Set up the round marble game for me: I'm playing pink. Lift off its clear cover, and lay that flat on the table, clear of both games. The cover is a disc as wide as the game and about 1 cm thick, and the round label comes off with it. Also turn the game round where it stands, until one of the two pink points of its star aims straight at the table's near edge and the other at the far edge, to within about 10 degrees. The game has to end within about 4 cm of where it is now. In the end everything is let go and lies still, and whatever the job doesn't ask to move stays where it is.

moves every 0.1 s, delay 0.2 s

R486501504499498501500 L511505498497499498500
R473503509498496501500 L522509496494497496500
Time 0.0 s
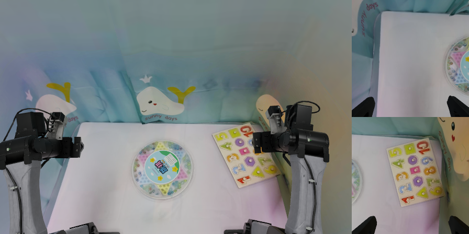C555 R576676347497587549600500506092 L400677345500588548600500500092

R462506512496495502500 L532514494491496494500
R460508514495496502500 L534518491489493493500
R463506514495498502500 L531521488487491493500
R464506514496499502500 L529523487486490494500
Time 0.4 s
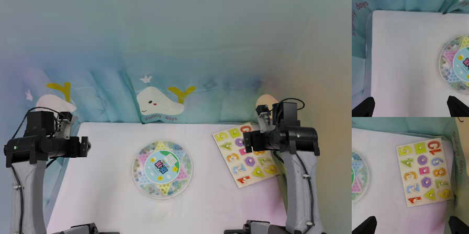C555 R564680350491590543599503515092 L409678345505589545600496498092

R464507514495499502500 L528523487486490494500
R463509513495498502500 L528523487486490494500
R462510514495498502500 L528523487486490494500
R462512513495498502500 L528523487485490494500
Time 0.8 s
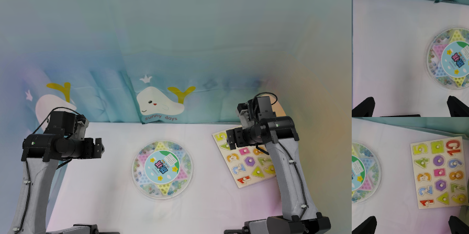C555 R551684354487593536598506521092 L420684343509593536599489503092

R462511514495498503500 L528523486485490495500
R462512515495498503500 L528524486485490495500
R460513515495497503500 L529525485485491494500
R459514515495496504500 L529525486486491494500
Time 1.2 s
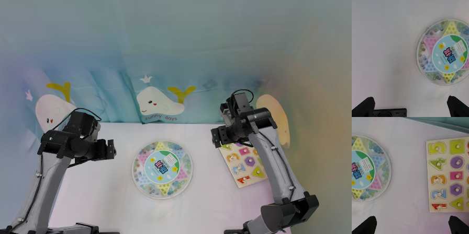C555 R539690357484595527596509525092 L429690341512596526598485510092

R458516514495496504500 L529526488486491493500
R458517513494496505500 L531526490487491492500
R456517512494495506500 L532526492488492492500
R456519511493495506500 L532526493488492491500
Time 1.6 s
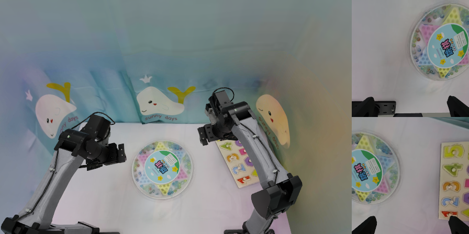C555 R528697361483597519595511530092 L437698338514598515597483518092

R457521511493495506500 L531527493488492491500
R457523510493495506500 L530528493488492491500
R459526509492494506500 L529530493488493491500
R460527507492494506500 L527531493488493491500
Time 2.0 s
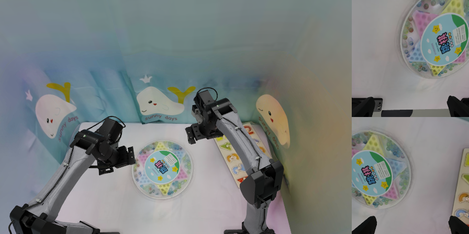C555 R517705365480597510593516535092 L445706336519598506595480526092

R462529507492494506500 L526531493488493491500
R468532503493495505500 L523531494490495493500
R474532501494496504500 L519528494492496494500
R479529499495497503500 L516524495494497495500
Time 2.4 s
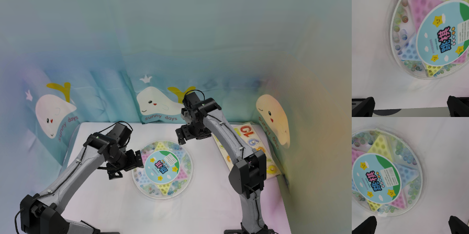C555 R507716368477597502590521538092 L452717335525597498592477533092

R484529496494497502500 L513520495495497496500
R487529495493498501500 L511516495495498496500
R489526494494498501500 L509513495495499497500
R491522494495499501500 L507512494495499498500
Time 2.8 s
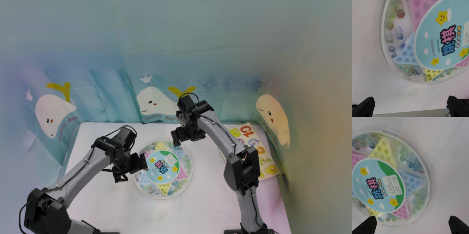C555 R503722369475597499589523539092 L455723335528596497590475535092

R492519493496499501500 L506512493495499498500
R492518494496499501500 L505512492495499499500
R492518494496499502500 L505512491495500499500
R492518494496499502500 L505512492495500499500
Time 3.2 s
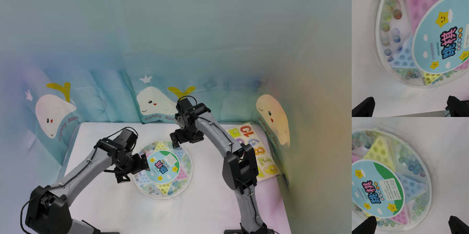C555 R502726369475597499589523539092 L455726335529596497590474536092

R493519493496499501500 L504512492495500499500
R493516494496499501500 L504510492495500499500
R494513494496499501500 L503507491495500499500
R495511493496499501500 L503505491495500499500
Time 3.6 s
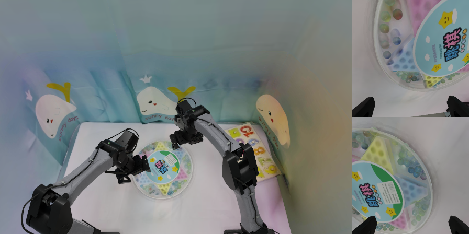C555 R501729370475597499589524540092 L456729335529596497590474536092

R495511492495499501500 L503504491495500499500
R496510492495499500500 L503504491495500500500
R496509492495499500500 L503504490495500500500
R496509492495499500500 L503504490495499500500
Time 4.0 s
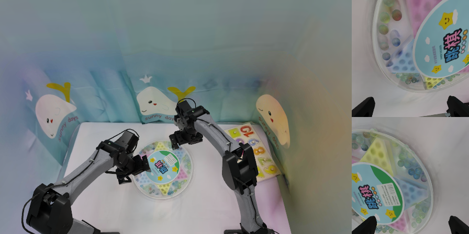C555 R501729370474597499589524540092 L456729335530595497590473536092

R496509492495499500500 L502504490495499500500
R496509492496499500500 L501504490495499500500
R496509492496499500500 L501503491495500500500
R496508493496499500500 L501503491495500500500
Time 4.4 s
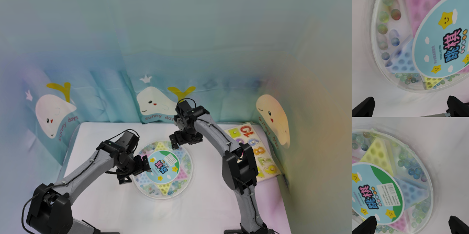C555 R501730370474597499589524540092 L456729335530595497589473536092

R497507494496500501500 L502502491495500500500
R498507494496500501500 L502502491495500500500
R498507494496500500500 L502502491495500500500
R498507494496500500500 L502502491495500500500
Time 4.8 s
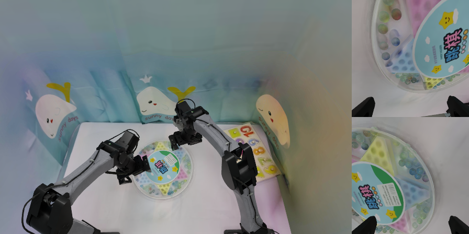C555 R500730369474597498588524540092 L456729335530595497589473536092

R498507495496500500500 L502502491495500500500
R498506495497500500500 L502502493496500499500
R498506495497500500500 L501502494496500500500
R498505495497500500500 L500501495497499500500
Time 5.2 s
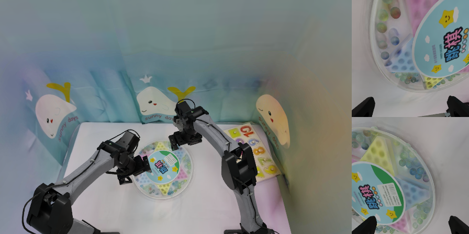C555 R500730369474597498588524540092 L457730335530595496589473536092

R498505495497500500500 L499501495
R498505495497500500500 L499500495
R498505495497500500500 L499500495
R498505495497500500500 L499500495
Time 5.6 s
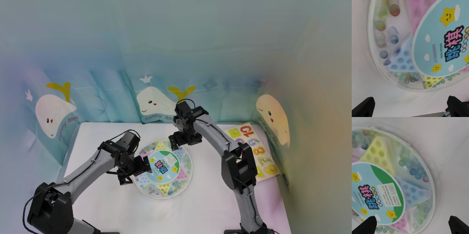C555 R500730369474597498588524540092 L457730335530595495589473537092

R498505495497500500500 L499500495
R499504495 L498500496
R500502496 L498500496
R501501497 L498500497
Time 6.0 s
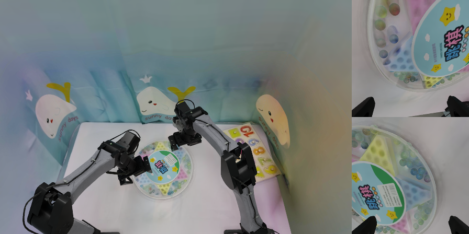C555 R500731369474597497588525540092 L457730334530595495589473537092

R501501498 L498500497
R501501498 L498500498
R501501498 L498500498
R501501498 L498500498
R501501498 L499500498
R501501499 L499500498
R501501499 L499500498
L499500498
L499500498
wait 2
R501504499501500501500 L497508500
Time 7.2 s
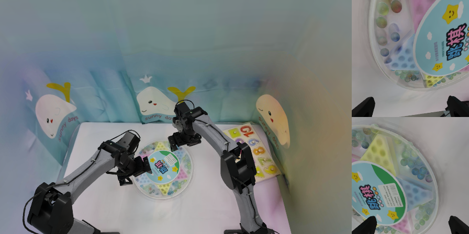C555 R500731368474596496588525540092 L457730334530595494589474537092

R501508498 L495516501
R501515499 L496523503
R498513504503500502500 L498524507
R496508507504500503500 L501519511504501498500
R496507508505500503500 L502516513505501498500
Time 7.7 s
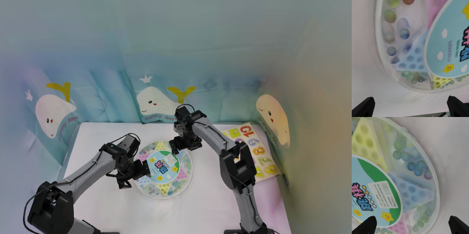C555 R501738365476597492589525538092 L455736331528595490590478538092

R496508508504500503500 L502514513505501498500
R497509507503500502500 L502514512505501498500
R497506508504500502500 L501514511504501498500
R497505507503500502500 L501510511504501498500
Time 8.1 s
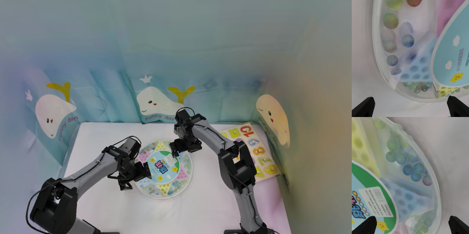C555 R501742365475597493589526539092 L456740331528595490590477538092

R498506505 L501509511504501498500
R498505506 L501509511504501498500
R498507506 L500510510503501499500
R499507505 L500511510503501499500
